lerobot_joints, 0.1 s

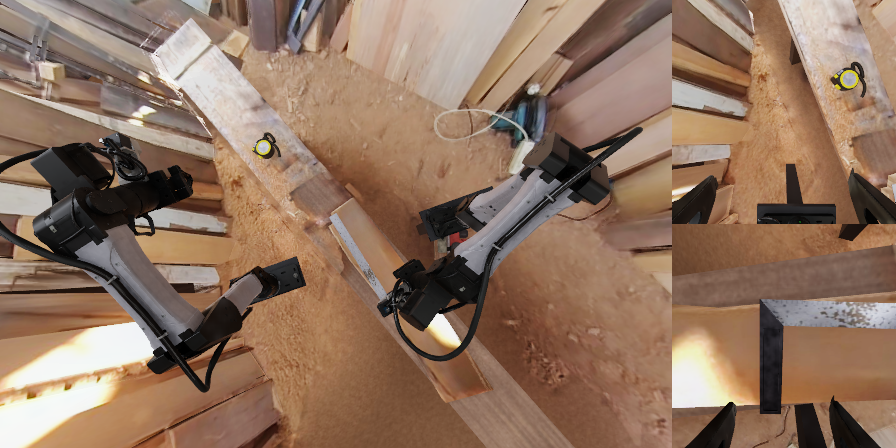R joints 120 76 51 -49 6 17, -123 -70 90, -7 28 -96, 97 23 0, 64. L joints 12 78 98 -86 6 11, 270 352 295, 43 0 -90, 1 -100 1, 92. Camera 0 1 850, 12 6 -99, -33 -94 -10
{"right_j1.pos": 120.3, "right_j2.pos": 75.7, "right_j3.pos": 50.9, "right_j4.pos": -49.4, "right_j5.pos": 5.6, "right_j6.pos": 16.6, "right_grip.pos": 69, "left_j1.pos": 12.3, "left_j2.pos": 77.6, "left_j3.pos": 98.0, "left_j4.pos": -85.7, "left_j5.pos": 6.2, "left_j6.pos": 10.9, "left_grip.pos": 100}

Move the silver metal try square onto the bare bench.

{"right_j1.pos": 122.4, "right_j2.pos": 79.8, "right_j3.pos": 50.7, "right_j4.pos": -45.5, "right_j5.pos": 6.5, "right_j6.pos": 19.7, "right_grip.pos": 68, "left_j1.pos": 12.3, "left_j2.pos": 77.6, "left_j3.pos": 98.0, "left_j4.pos": -85.7, "left_j5.pos": 6.2, "left_j6.pos": 10.9, "left_grip.pos": 100}
